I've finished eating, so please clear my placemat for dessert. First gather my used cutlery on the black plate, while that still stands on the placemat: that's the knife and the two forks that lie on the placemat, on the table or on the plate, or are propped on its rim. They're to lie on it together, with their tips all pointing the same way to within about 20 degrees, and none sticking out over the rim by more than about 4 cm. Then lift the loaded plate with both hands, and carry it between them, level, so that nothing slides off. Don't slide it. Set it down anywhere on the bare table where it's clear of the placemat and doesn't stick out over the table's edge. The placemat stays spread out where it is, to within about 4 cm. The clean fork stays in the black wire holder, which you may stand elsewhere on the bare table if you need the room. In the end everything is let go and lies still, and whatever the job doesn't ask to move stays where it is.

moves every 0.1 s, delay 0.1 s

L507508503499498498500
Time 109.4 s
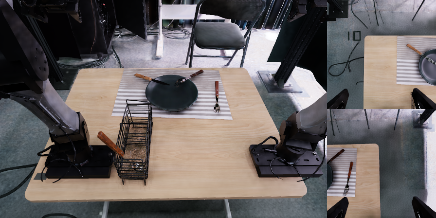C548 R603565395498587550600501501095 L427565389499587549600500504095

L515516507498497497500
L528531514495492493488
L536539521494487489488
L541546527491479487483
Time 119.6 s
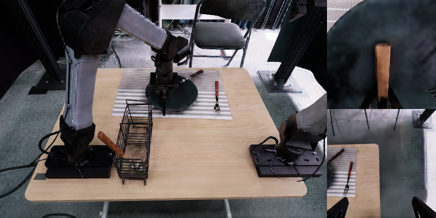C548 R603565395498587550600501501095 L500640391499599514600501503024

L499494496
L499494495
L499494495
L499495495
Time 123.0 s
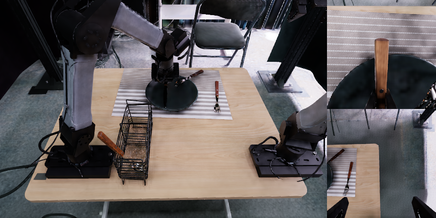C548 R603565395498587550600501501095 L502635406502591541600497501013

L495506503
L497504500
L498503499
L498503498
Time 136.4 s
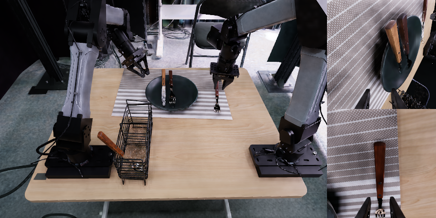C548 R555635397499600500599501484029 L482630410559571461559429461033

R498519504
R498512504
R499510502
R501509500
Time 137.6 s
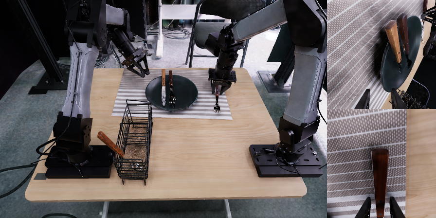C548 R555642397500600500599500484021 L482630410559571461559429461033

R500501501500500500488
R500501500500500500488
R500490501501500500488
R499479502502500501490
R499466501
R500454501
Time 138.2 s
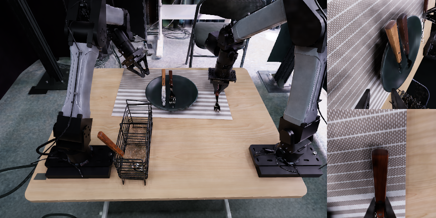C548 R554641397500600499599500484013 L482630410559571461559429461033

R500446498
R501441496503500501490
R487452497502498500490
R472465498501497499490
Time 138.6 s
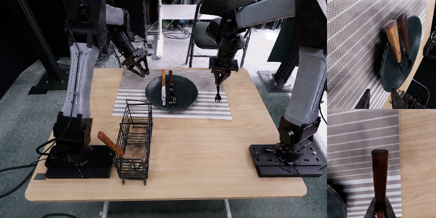C548 R553629399499600501599501484013 L482630410559571461559429461033

R452478502503494499490
R442491504505492498490
R439498507506492497490
R439498511509492498490
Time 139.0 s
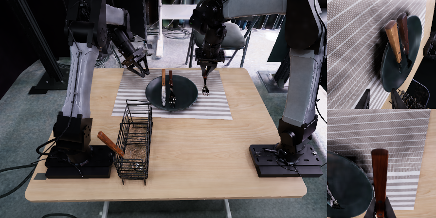C548 R537622401498600506600502494013 L482630410559571461559429461033

R442499514509494499490
R447502515509496499490
R467513511506499499490
R486524506503501498490
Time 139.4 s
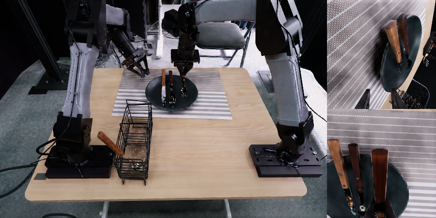C548 R518624405498599512600502502013 L482630410559571461559429461033

R499526502
R501526503
R500520503
R499514504503501501490
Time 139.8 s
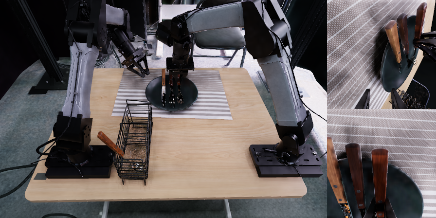C548 R514633404501599512600499503013 L482630410559571461559429461033

R499507504503501502490
R499502504503501501490
R500500503
R500499503
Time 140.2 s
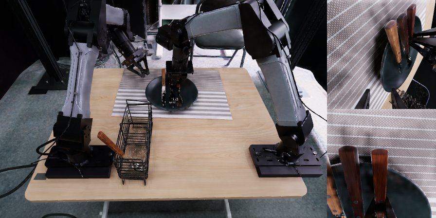C548 R514636405500599514600500503013 L482630410559571461559429461033

R501499502
R501499502
R501499501
R502499501
R501498500
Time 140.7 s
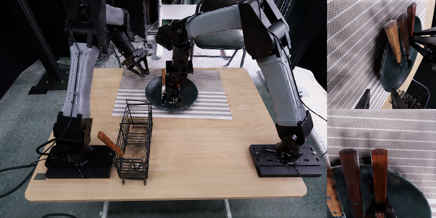C548 R514637405500599515600500502013 L482630410559571461559429461033

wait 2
R501498500
R501498500
R501498500500500500514
R501498500500500500510
R501498500500500500508
R498497500
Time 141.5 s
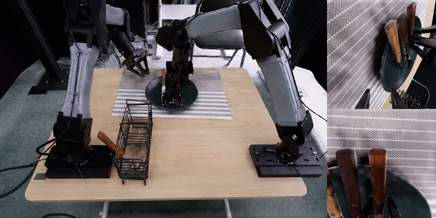C548 R514637405501599515600499502023 L482630410559571461559429461033

R497488501501499502500
R497479502502499503500
R497470502502500503500
R497461502502499503500
R496452502503499504500
R498449500502499503500
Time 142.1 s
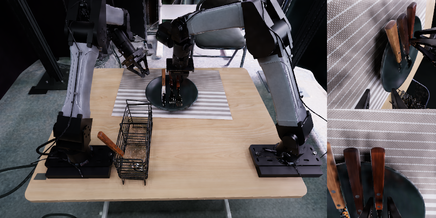C548 R514632406500599516600500502022 L482630410559571461559429461033

R506458488503485503500
R513468478505471503500
R517480471508456502500
R511486474512445504500
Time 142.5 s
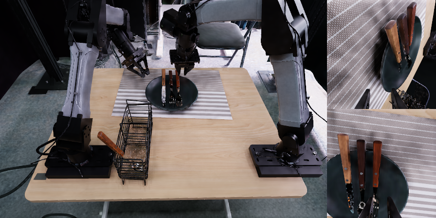C548 R519622401497598518599500515022 L482630410559571461559429461033

R502492482516439505504
R497495486519436505500
R493495490522436504500
R492495491525435504500
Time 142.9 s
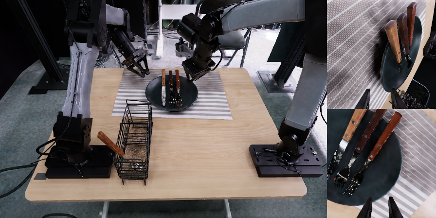C548 R526622391486596523577496564026 L482630410559571461559429461033

R491495492528436503500
R492495492530436502500
R491496493532438501500
R491496493534439500500
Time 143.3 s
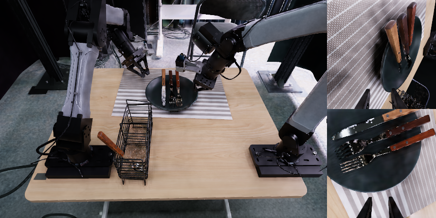C548 R530625385471591529528479594026 L482630410559571461559429461033

R492497492537440499506
R492497491539441498506
R493498489540443497500
R493498488541445497500
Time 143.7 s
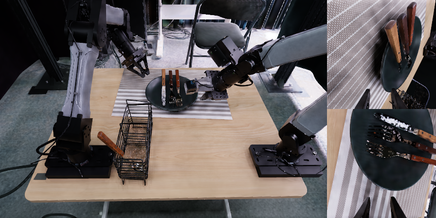C548 R534629379458584535475452584031 L482630410559571461559429461033

R493498490535455498500
R492497493529465500500
R488491499520476502500
R486488503513485504500
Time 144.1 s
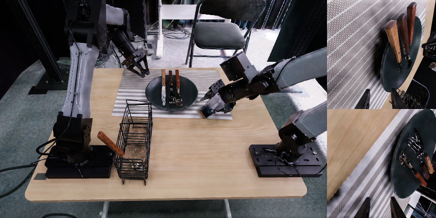C548 R537634374448577538443436552031 L482630410559571461559429461033

R486486505508490505500
R488489503505493505500
R490491502503495505500
R491492501502496504500
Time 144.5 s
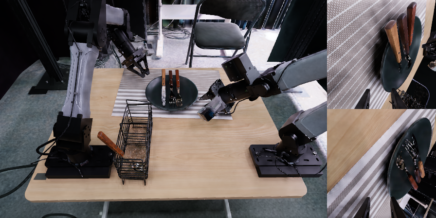C548 R535632375445574540440432543031 L482630410559571461559429461033

R493494501501497504500
R495496500501498502500
R497497501
R498498500
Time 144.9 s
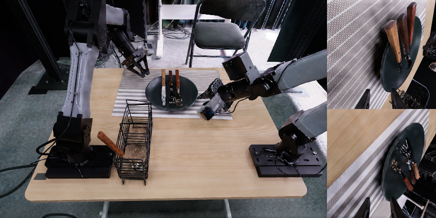C548 R534631375442571539441430540031 L482630410559571461559429461033

hold
hold
R496503504 L504498498502500500500
R492507507 L507496497503500499500
R489511510 L509501494
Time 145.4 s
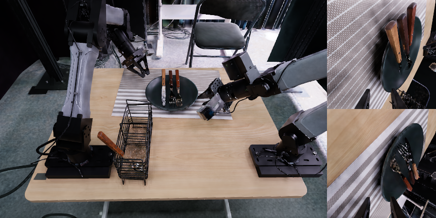C548 R533631375441571539441430540031 L482630410559571461559429461033

R487511511 L511504493
R487507510 L511509493
R487505510502501502500 L511512494499499500500
R488504509 L511512494
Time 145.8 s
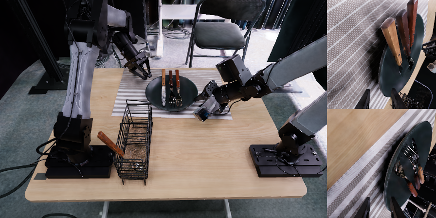C548 R531636377442572538440431540031 L484632408558572462559430459033

R490505508 L511510495
R491505507501501501489 L510512493498498499489
R493505507501502501489 L509511494498498499489
R494503505500502501494 L507507496499498498493
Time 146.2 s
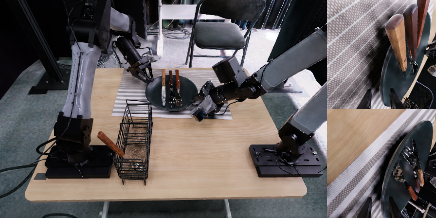C548 R528638379441571538440430539024 L487636406558572461560431460025

R496501503 L505504497
R497500502 L504502498
R498501502 L504500498
R499502501 L504500497
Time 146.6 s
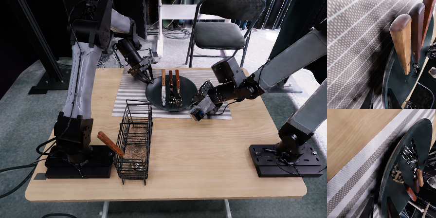C548 R527638380440571538441429539021 L487638406558572462559431460022

R499502501 L503500497
R499502501 L503499497
R500502501 L502499499
L502499499
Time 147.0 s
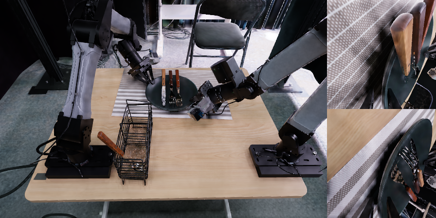C548 R527638380441571539442429540021 L488638405559571461559429461022

hold
hold
hold
L499498501
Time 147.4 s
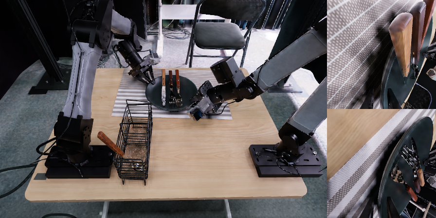C548 R527638380441571539442429540021 L488638405560570461559429461022

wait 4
R500500499500500500479 L499499500500500501479
R500500499501500500479 L500499500500500500479
R500500499501500500494 L499500501500500501493
R500500500500500500494 L499501501500500501493
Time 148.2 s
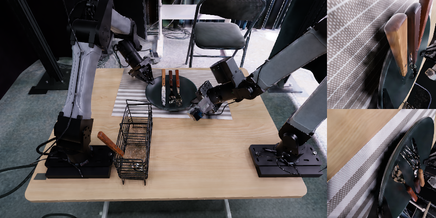C548 R527638380441571539441429540006 L489637405560570461559429462008

R500494500501500501494 L499494502501500501493
R499488501 L499486503503500500493
R499483501 L499480503
R500479501 L500475503503500500493
R500474501 L500470503503501500493
R500471501 L500468503
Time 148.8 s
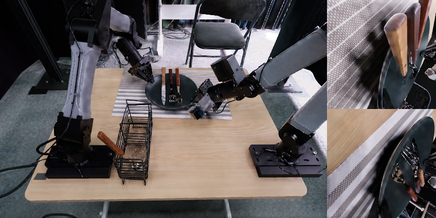C548 R527635380441570539442429539006 L488634405560570462559429462008

R502470496 L503466499503502500493
R504470491500502500494 L506466495503502500493
R511478476499505500494 L515474486502506500493
R516486464499509500494 L524483477502509500493
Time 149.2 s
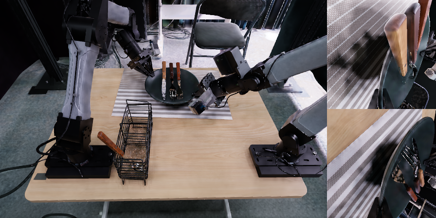C548 R527627378441570541442428539006 L489626404560571461558429460008

R520495457498511501494 L529491473502511500493
R522500456498511500494 L531497471502510500493
R519502461497510500494 L528499474502509499493
R518502465498510499494 L526499477502508499493
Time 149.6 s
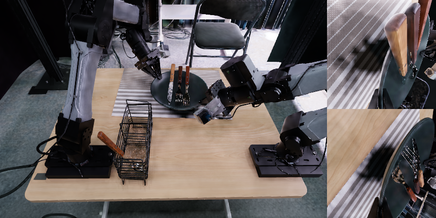C548 R532625365445570546447428545006 L497623395554571455554429455008

R516502469498509499494 L524499480503508498493
R515502470499509499494 L523499480503507498493
R514503471499508499494 L521499481503507498493
R513504472499508498494 L520499481503506498493
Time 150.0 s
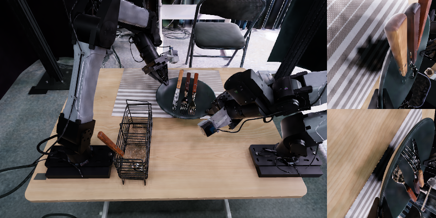C548 R536625354449570550451428550006 L504623387550570450551429451008

R512503474499508498494 L518499482503506498493
R511503474499508498494 L517498482503506498493
R509500474499508498494 L515497482503506497493
R507498474499508499494 L514497482503506497493
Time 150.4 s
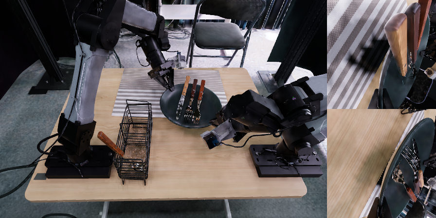C548 R538626345452570553455428553006 L508624379546571446547429448008

R505498473499508499494 L513497480503506497493
R505499473499508498494 L513497480503506497493
R505500471499508498494 L512497478503506497493
R504499470499508498494 L512497477503506497493
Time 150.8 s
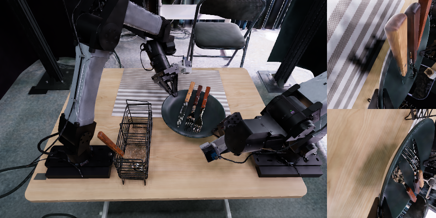C548 R539626336456569557458428556006 L511625372542571443543429444008

R503499468498509498494 L511497474503507497493
R502499466499510498494 L511497473502507497493
R501499463499511498494 L512498470502508497493
R501499461498511497494 L513498468502509497493
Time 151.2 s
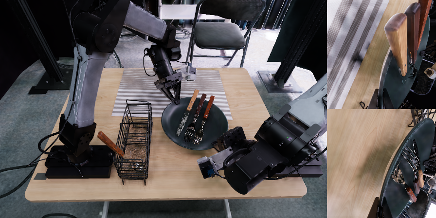C548 R537627324460569560463428559006 L512625363537571440539429441008

R502504465498510497494 L512507471502508497493
R503509469499509497494 L512515474501507498493
R506515482499507496494 L511521485501504497493
R507518493500505496494 L510523494502502497493
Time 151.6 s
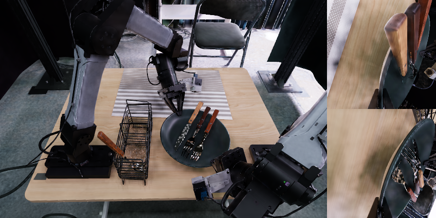C548 R535629312464570562469428563006 L514627353531571436535429439008

R507518500500503496494 L508523500501500497493
R506519501499502497494 L507526501
R506518501498502497494 L506525501
R506516502498502498494 L506522501
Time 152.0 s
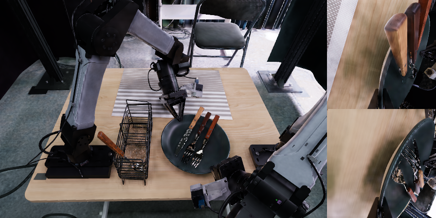C548 R535634310467569564469428562006 L515632351531571437533430437008

R506513501498502498494 L506519501
R506511502499502497494 L506518501
R505509501499502497494 L505515501
R505506501499502498494 L505512500
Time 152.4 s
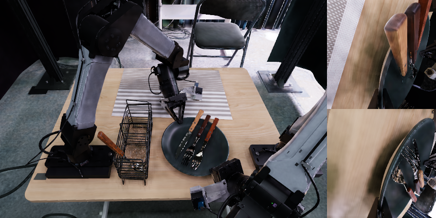C548 R536638310467569564469428562006 L515636351531571437533430437008

R505503501498502498494 L505509501
R505502501498502498494 L505508501
R505502501498502498515 L505509501500500499514
R505503502498502498515 L505509501500500499514
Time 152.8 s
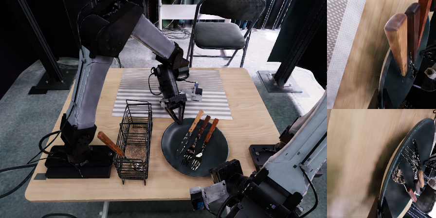C548 R536639310467570564469428563007 L515636351531571437532430437009

R505501503500501498512 L503508501499500499512
R505498506503500498500 L500506498
R504497507504499498500 L499504498
R504497507504499498500 L499501499
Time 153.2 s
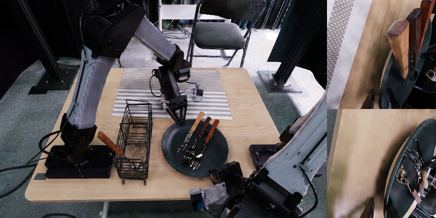C548 R536640309468572561470431566020 L516638352532571437532430436021

R504496507504499498500
R502496505503499499500
R500497503
R499497501
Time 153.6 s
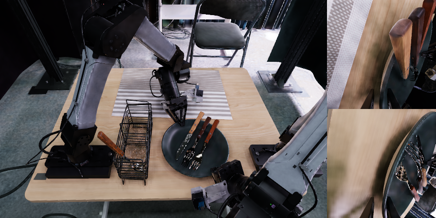C548 R537640310470572563469430565020 L516639352532571437532429437021

R498497500
R498498500
R498498500
hold
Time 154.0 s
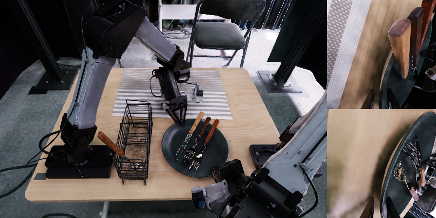C548 R537639311469571563469430564020 L516638351532570437532429437021

hold
hold
hold
R501496496499500500512 L499496503501500500512
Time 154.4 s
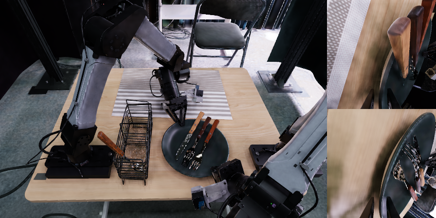C548 R537639311469571563469429564020 L516638351532570436532429437021

R502491492499500501512 L497491507501500500512
R504486488499500501508 L495486511501500500508
R505483483 L492483515
R508476480498502501500 L488475520
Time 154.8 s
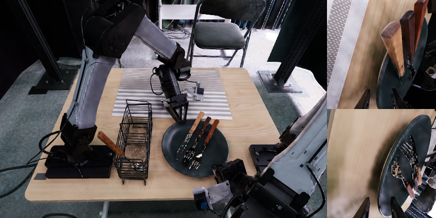C548 R538637310468570564468429563033 L517637352532570436531429437033

R511471478498503500500 L485468522502500500500
R513473482498504499500 L485471518501500501500
R514478487500504498500 L484477513500501503500
R513488496501504497500 L486485505500501504500
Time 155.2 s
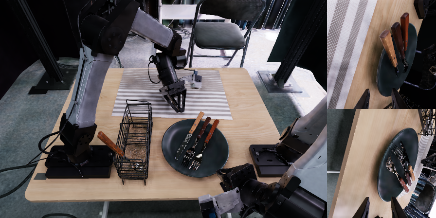C548 R539628302465570562469429563033 L515628360535569437530428438034

R510495499500504497500 L489491502501502503500
R507499500499504497500 L490496500501501503500
R505501498498503498500 L492498501502501502500
R504501497498503499500 L493498503503501502500
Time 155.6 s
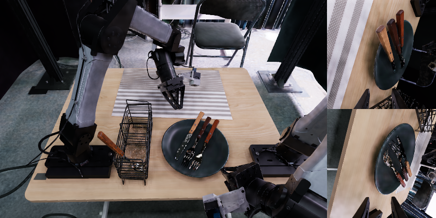C548 R541626302467569564468428562033 L513626360533568435531427439034

R503501496498503499500 L494498503503500502500
R502501496498502499500 L495498503
R502501497 L496497502
R502502499 L498497501
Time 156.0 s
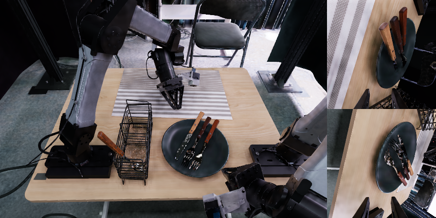C548 R541626301469571563469429564033 L512626360532570436531428438034

L499497500
L499498499
hold
hold
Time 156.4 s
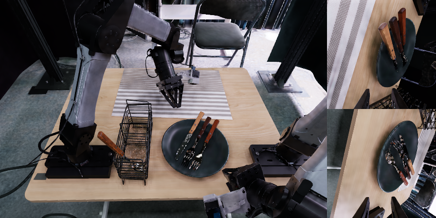C548 R542626301469571563469430564033 L512625361532571437531430436034

hold
hold
hold
hold
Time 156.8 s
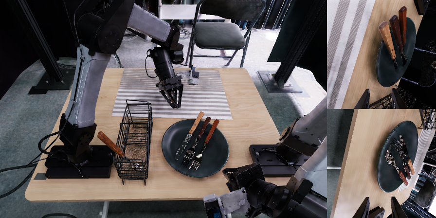C548 R542626301469571563469430564033 L512625361532571437532429437034

hold
hold
hold
hold
